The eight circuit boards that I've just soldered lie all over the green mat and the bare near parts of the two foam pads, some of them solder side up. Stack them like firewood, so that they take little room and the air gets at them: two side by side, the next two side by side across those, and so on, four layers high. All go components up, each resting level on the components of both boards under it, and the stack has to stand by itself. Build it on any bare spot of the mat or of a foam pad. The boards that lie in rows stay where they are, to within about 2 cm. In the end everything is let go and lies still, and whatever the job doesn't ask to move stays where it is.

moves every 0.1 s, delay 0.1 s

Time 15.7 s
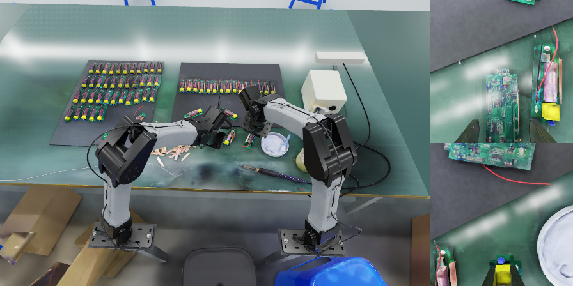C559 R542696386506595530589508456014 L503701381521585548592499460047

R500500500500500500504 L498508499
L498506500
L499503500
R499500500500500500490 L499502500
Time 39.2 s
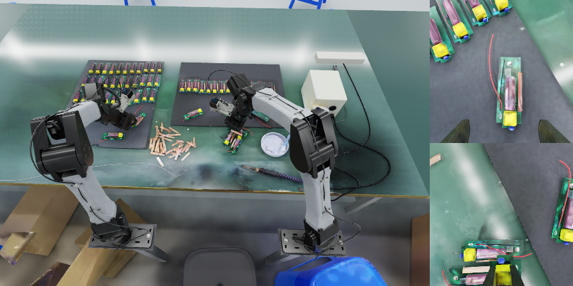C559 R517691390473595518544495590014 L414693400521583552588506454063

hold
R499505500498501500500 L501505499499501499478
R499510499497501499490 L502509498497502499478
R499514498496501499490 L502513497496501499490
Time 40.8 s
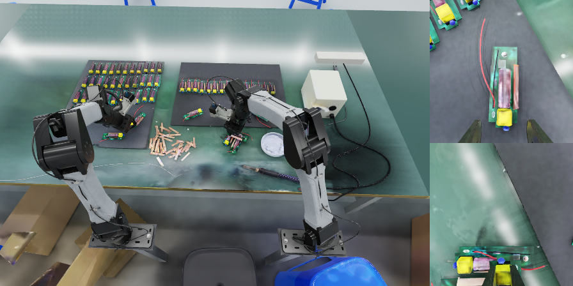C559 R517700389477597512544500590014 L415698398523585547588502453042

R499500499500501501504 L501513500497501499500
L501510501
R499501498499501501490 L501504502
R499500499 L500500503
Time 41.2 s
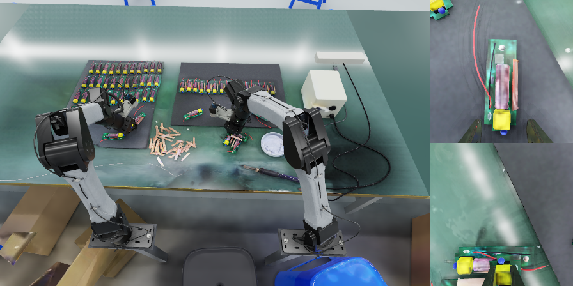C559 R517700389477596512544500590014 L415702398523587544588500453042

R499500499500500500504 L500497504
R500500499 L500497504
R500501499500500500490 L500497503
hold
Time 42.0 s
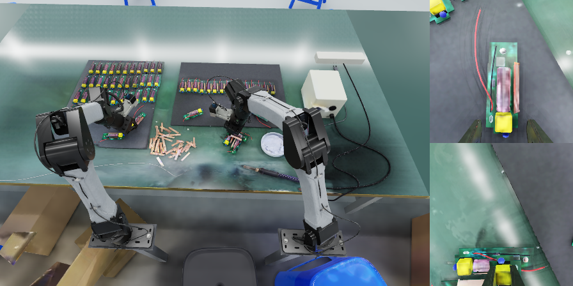C559 R517700390476596512545500589014 L415701398524586544588500452042

R501501498500499500517 L500500500500500500466
R501501498500500500512 L500500500500500500485
L500500500500500500495
R499497501 L500500500500500500495
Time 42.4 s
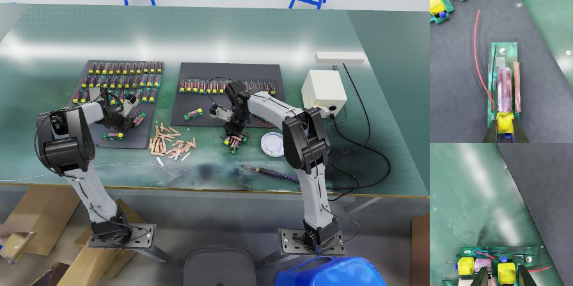C559 R517701389476597511545501589029 L415701398524586544588500452014

R499497502 L500500500500500500495
R499490503502500501500 L500493501502500500504
R498483504504500502500 L499486503504500501500
R497473505506500503500 L499476504507500501500
R497463506508500504500 L498466506509500502500
R500461508508500504500 L508462504509501502500
R503464508507500503500 L518461501508502502500
R509473510505500503500 L532469496505505501500
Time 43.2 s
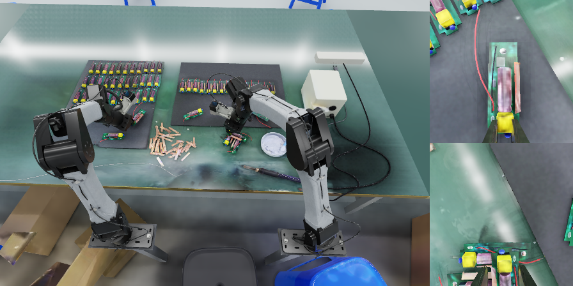C559 R517695389474595515545498589029 L417695400524584548587504451014

R514478513504501502500 L538477492504505501500
R516478516504501503500 L537484490502504501500
R519478519505502503500 L536489487501504501500
R519478520506501503500 L535491486501505501500
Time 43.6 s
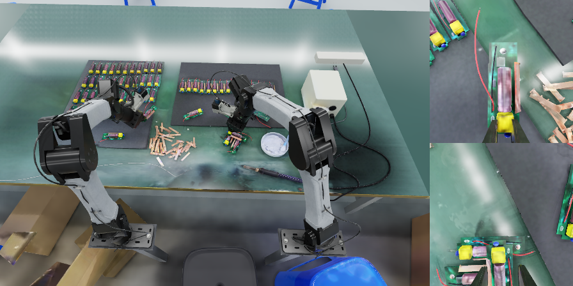C559 R520694391474595514545499589029 L430690399529583548582505443014

R518479519506501503500 L536493485501506501500
R518480519506501504500 L537492485501507502500
R518480519506501504500 L537492486501507502500
R517481519506501504500 L533493487501506502500
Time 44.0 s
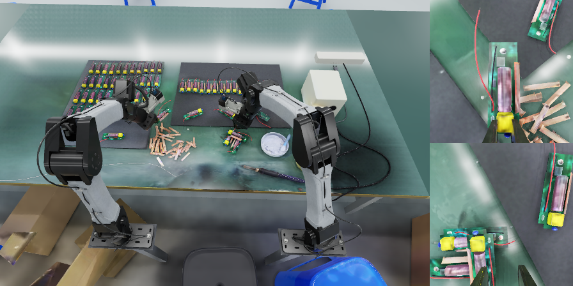C559 R526694394473595516547499588029 L446690396535583544573505432014

R517482519506501503500 L532494486501507502500
R517483519507501504500 L533494486501507502500
R515484518507501503500 L529493488501507502500
R517486517506501503500 L530493489502508502500
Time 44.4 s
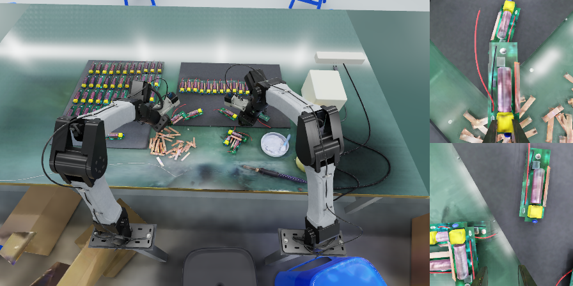C559 R530693399471594519549498587029 L460690392539584538564505424014

R518488515504501503500 L532492492503509501500
R516488513504501503500 L527491495503507501500
R517490514504502503500 L530492496503509501500
R517491515505502503500 L533494496502511502500
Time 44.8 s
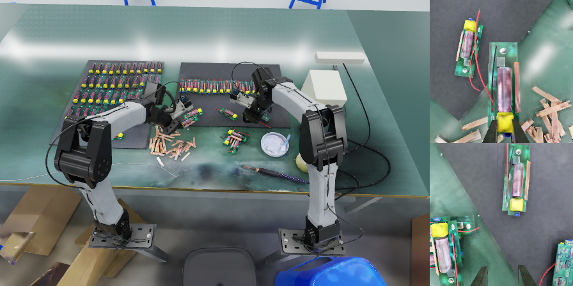C559 R535693401469593521550497587029 L470689389543584534556505417014

R514492513504501502500 L526497497502509502500
R516495511503502502500 L527500496502510502500
R517496512503502502500 L529500495502512501500
R519497513503502503500 L536500494501515501500
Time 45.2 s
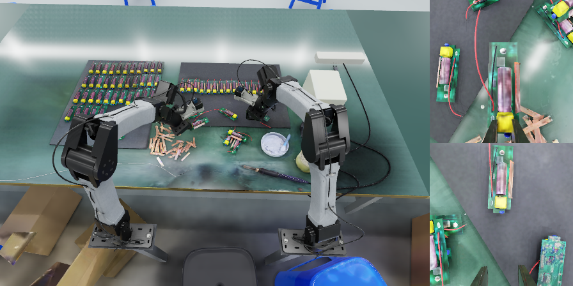C559 R538692404468592524551496586029 L479688387545584530547506412014

R521500512502502503500 L538500493501517501500
R519502511502502503500 L536499494502517500500
R517504510502502502500 L534499494502517500500
R516506508501502502500 L532499494502517500500
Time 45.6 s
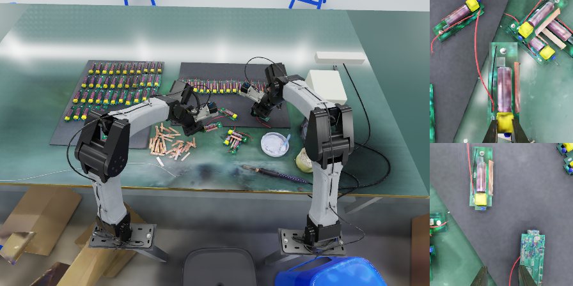C559 R543691409465589529554494584029 L493689385549585520528507404014

R516507507500502502500 L531499494502517500500
R516508507500502502500 L528499494502518500500
R516510507500503502500 L526499494502518500500
R515511505500503503500 L524500496502518500500
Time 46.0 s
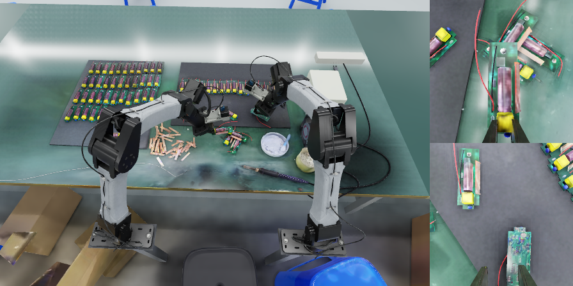C559 R546690411464588532556493582029 L502690383551585511510507401014

R514512504499503503500 L522500496502519499500
R511511502498502502500 L515500497502513499500
R510509503499502502500 L513499497502514499500
R509510503499502502500 L513499497501514499500
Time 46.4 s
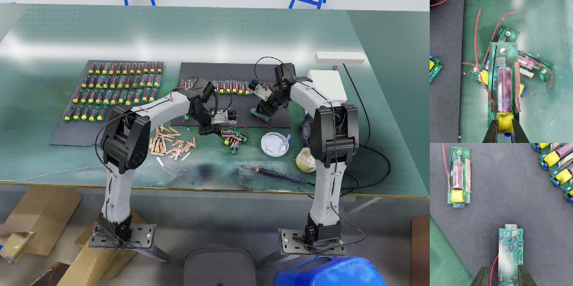C559 R548691413462586533557493582029 L507690382551586503495507400014

R510510502499502501500 L512499498502512499500
R510510501499503502500 L511500497501512499500
R510510502499503502500 L510500497501513499500
R510509501498503502500 L509500499501512499500
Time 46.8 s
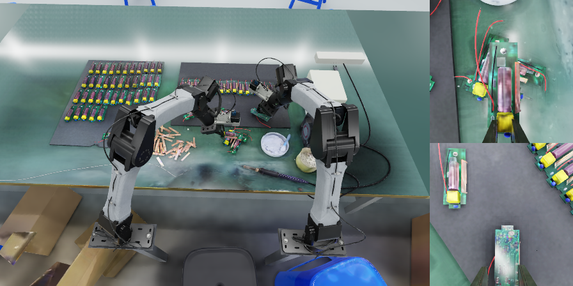C559 R549692413462586535558493581029 L510690381551586497484506402014

R509507502499504502500 L509500498501514499500
R509507502499504503500 L509500497501516499500
R509507501499505503500 L510500497502518498500
R509505502500505503500 L509501497502519498500
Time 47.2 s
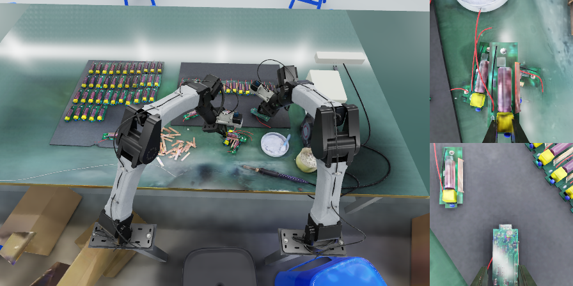C559 R550694414460584536559494580029 L513690381549586488468505405014

R509504501499504502500 L507501498502514498500
R508501500499503502500 L505500500503509498500
R507499501499503502500 L503499499502505498500
R507499501 L502499498
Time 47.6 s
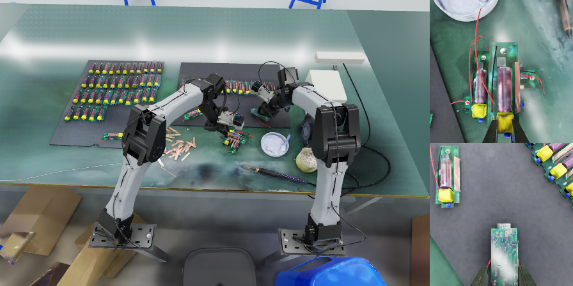C559 R550695414460584536561495579029 L514691381549586485458508410014

R507499501 L502499498
R506499501 L501500498
R504500501 L501500498
hold
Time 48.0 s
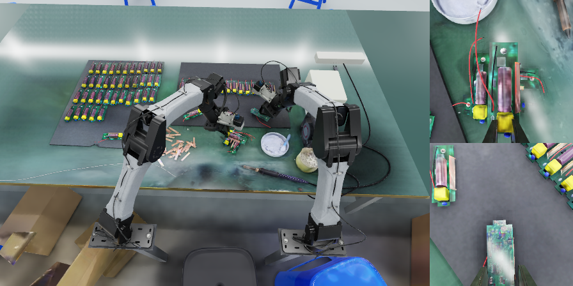C559 R552695414460584537563496578029 L514691381549586485457509410014

hold
hold
hold
hold
R501505500500500499520 L498505498499501501500
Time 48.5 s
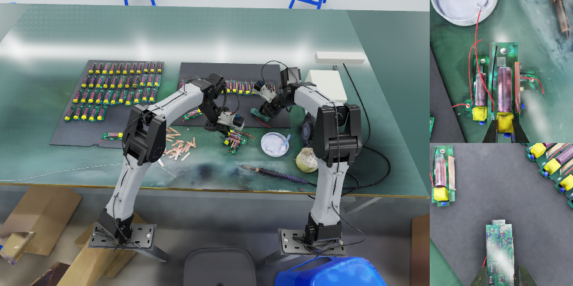C559 R552695414460584537563496578029 L514690381549586484457509410014

R501509500499500499520 L496510497498502502500
R501514499497500499510 L496514497497502502500
R501518498497500499500 L497516498497501502500
R501520498496500499500 L498514500497500502500
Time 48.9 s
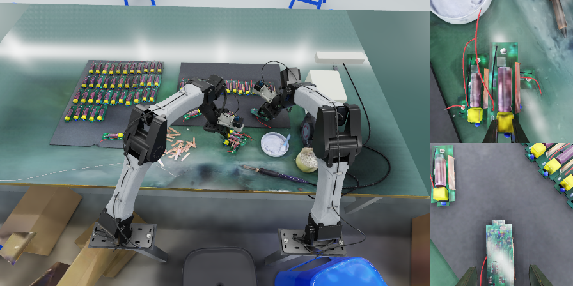C559 R552695414460584537563496578049 L514693380548586482455506411014

R501519498496500499500 L498509500
R501519498496500499500 L498509501
R501519498496500499500 L499508501499500501500
R501519498496500499500 L498510500
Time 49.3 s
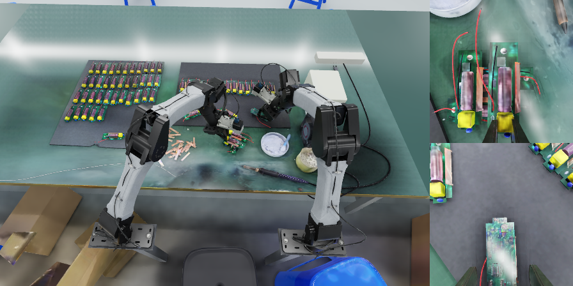C559 R552698414460585535563498578049 L514695379547586480455504411014

R501519498496500499500 L498512500498500502500
R501516498497500499500 L498509501
R501513499 L499506501
R501511499 L499502502
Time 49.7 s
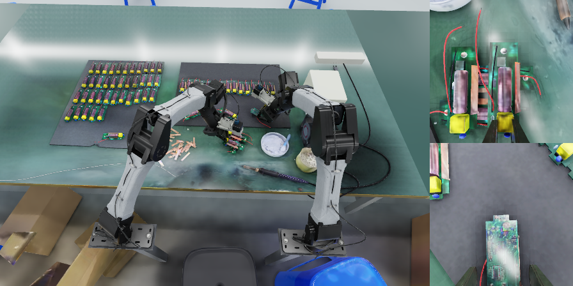C559 R552700413460585533563499578049 L513698379546586478455501411014

R501511499 L499502502
R501511499 L499502502
R501511499 L499502502
R501510499 L499502502
R501506500 L499502502
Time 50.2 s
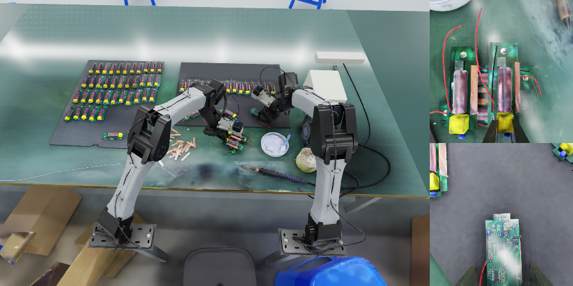C559 R552702413460586532563500578049 L513698379546586478455501411014

R501502500 L499501502
hold
L499499502
L499499502
L500499502
hold
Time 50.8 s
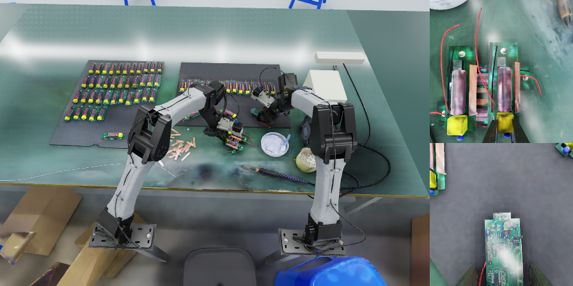C559 R552703413460586532563500578049 L513699379545586478455501411014

hold
hold
hold
R500500500500500500469 L499501500500500500517
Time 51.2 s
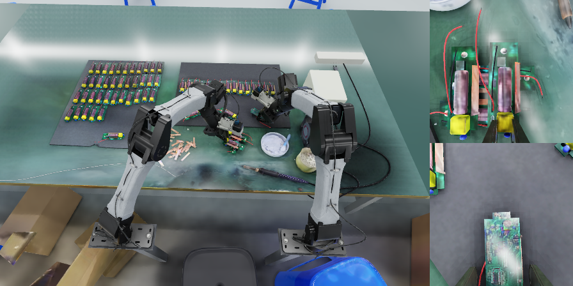C559 R552703413461586532563500578049 L513698379546586478455502411014

R500500500500500500469 L499501500500500500517
R500500500500500500486 L499501499500500500510
R500500500500500500490
R500500500500500500490
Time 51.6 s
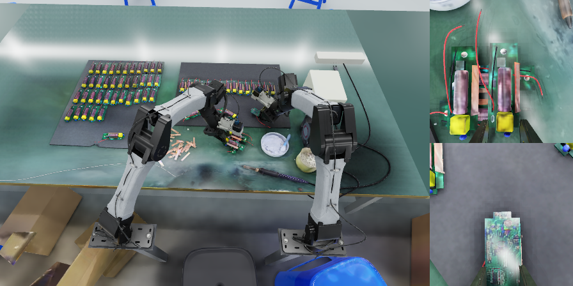C559 R552703413461586532563500578029 L513698379546586478455502411030

R500500500500500500490
R499493501501500500490 L499494500501500500500
R499485503503500500490 L500487501502500499500
R499475504505500501490 L501477502504500497500
R499466506507500501490 L502467504507500496500
R497456504506501502490 L502460503508501494500
R495445502505501504490 L501455503509501493500
R486433498502503509490 L498452503511503491500
R476423498501504514490 L496452504513504488500
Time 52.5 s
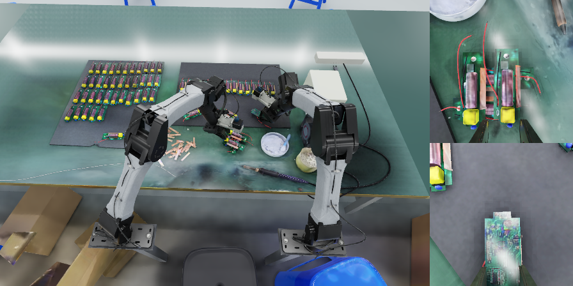C559 R552700410461587529563503577029 L514692380548586482454508412030

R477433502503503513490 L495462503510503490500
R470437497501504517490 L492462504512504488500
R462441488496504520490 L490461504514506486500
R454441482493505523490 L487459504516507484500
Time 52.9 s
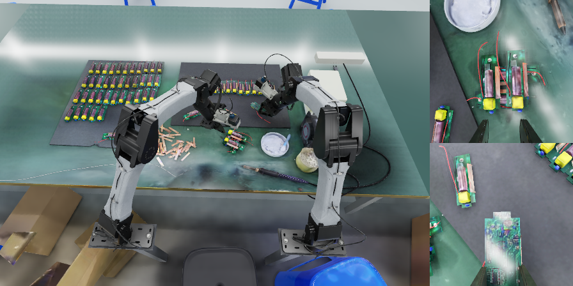C559 R549690409454585527567514573029 L512685382555583491453522415030

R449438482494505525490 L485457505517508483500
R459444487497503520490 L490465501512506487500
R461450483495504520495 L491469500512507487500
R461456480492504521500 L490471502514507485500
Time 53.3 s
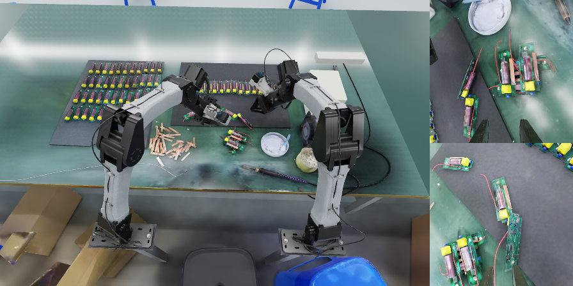C559 R539681404441577522568533566019 L507678385565576500452541422030

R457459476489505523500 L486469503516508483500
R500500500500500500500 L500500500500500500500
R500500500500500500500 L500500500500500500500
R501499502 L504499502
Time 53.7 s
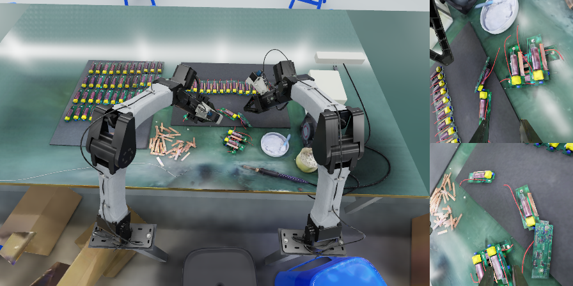C559 R533679401434572520566544560019 L504676387571571504453550427030

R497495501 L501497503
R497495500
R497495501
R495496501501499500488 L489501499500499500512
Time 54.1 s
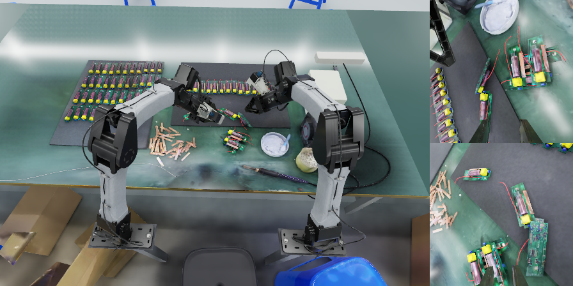C559 R533679401434572520566544560019 L505676388571570505454552428030

R495498501501499500488 L477504499499498500512
R495500502501500499500 L465504499500497501506
R494501503 L458499500501497501500
R494503502500500498500 L461491499503498500500
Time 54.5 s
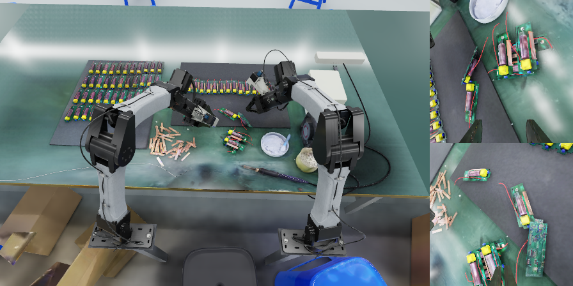C559 R533679402434572521567543561005 L497682388569572504455548425041

R492505501500500496500 L461488498504498500500
R491505501500500496500 L461490497503497501500
R490504501500500495500 L460493496502496502500
R491503503501501495500 L459494497502496502500
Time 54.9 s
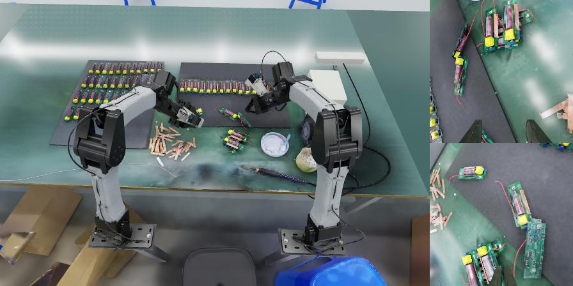C559 R533681402437575521568542560005 L483683388567574507457546422041

R491503504501501495500 L458495497502496503500
R491501504501501496500 L461494498503496503500
R491500505501501495500 L461495498503495504500
R491499505502501495500 L460496498502495505500
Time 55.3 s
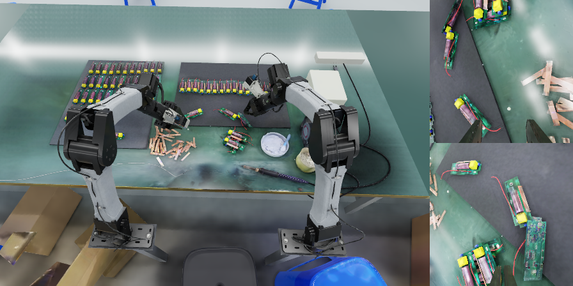C559 R531684402441578520571538559004 L468685388563576511461544419041

R491498505502501495500 L464496498502496504500
R491499504501501495500 L462497499502495505500
R491499505501501495500 L460497497501495505500
R492499503501501496500 L467495497502496504500
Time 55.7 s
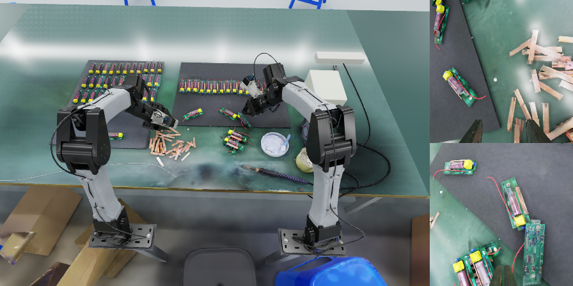C559 R530685403445581521573534559004 L456688388559580513465540416041

R493500503501501495500 L466495498502495505500
R492500503501501494500 L463496497501495506500
R493499503501500495500 L471495498501496505500
R492499503501501495500 L468496499501495505500
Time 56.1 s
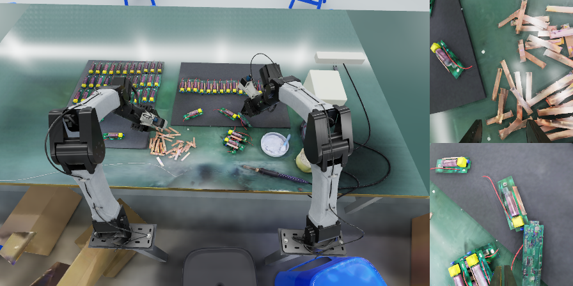C559 R529687403449583522575531558004 L446689388555582515468538413041

R493499503501501494500 L466497499500495505500
R492500503500501493500 L461498499499493506500
R492500503501501493500 L459499501499493507500
R492500504501501493500 L462500502499493507500
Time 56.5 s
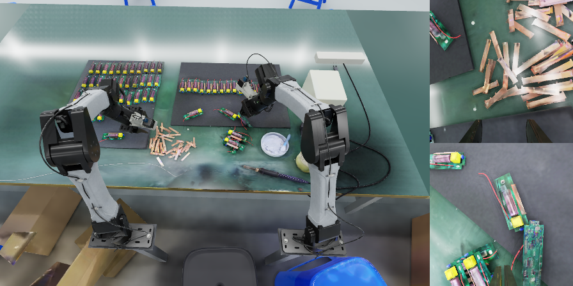C559 R529688403454586522577527557004 L435690387550585516473534410041

R493500503501502493500 L463500504499493507500
R493499504501502493500 L465502504498493507500
R493499503501502493500 L466503504497493507500
R494498504501502493500 L469504503496493507500
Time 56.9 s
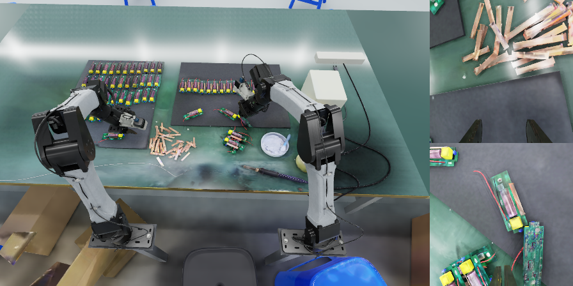C559 R527690404461589522580521556004 L423692386543589518479529407041

R494499503501502492500 L470503504496493506500
R494498503502502492500 L473502503496492506500
R494498503502501492500 L474502503496492506500
R495497503502501495500 L482500503497493505500
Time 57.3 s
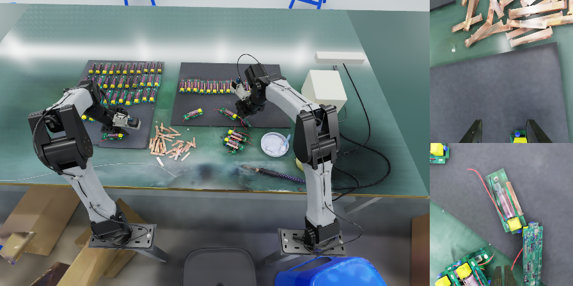C559 R527691404468592522582516555004 L415693386537592516483524404041

R496497503502501495500 L483500503497493504500
R496497503501501494500 L484500503496492504500
R495497502501501495500 L486500503496493503500
R494496502502501495500 L486500503496493504500
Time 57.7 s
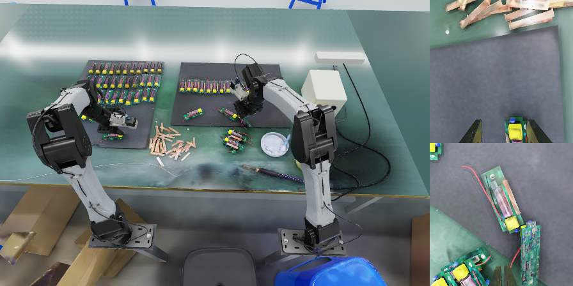C559 R527691404472593522583512555004 L411694386533593515487520403041

R494496502501501495500 L487500503496493504500
R495496502501501495500 L488499503497493504500
R495497503502501494500 L488499503496492504500
R495496502501502493500 L488499502495491504500
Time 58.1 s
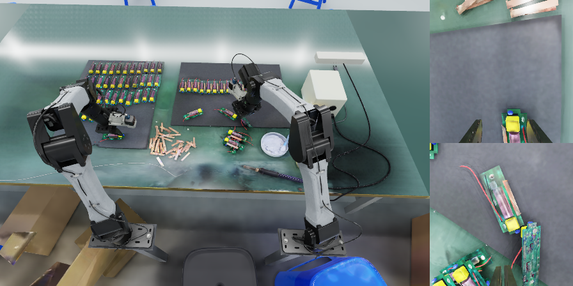C559 R527692404475594522583509554004 L409694386530595513491516402041

R495496502501502493500 L487500503494490504500
R495496503502502493500 L488500502494490504500
R496496502502501495500 L490500503496492503500
R496495502502501496500 L492498503498494503500
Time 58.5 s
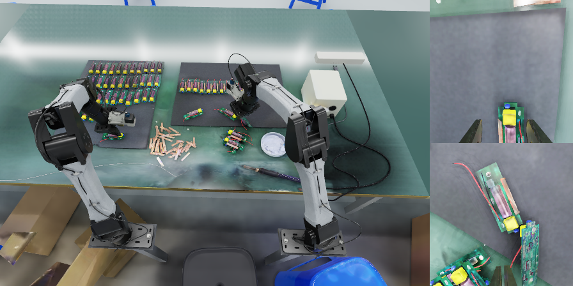C559 R526692404482596522584504553004 L407695386526596509497510401041

R496495502 L494498503499496502500
R496495502 L495497502499497501500
R495496501 L496497503
R496497500 L495498503
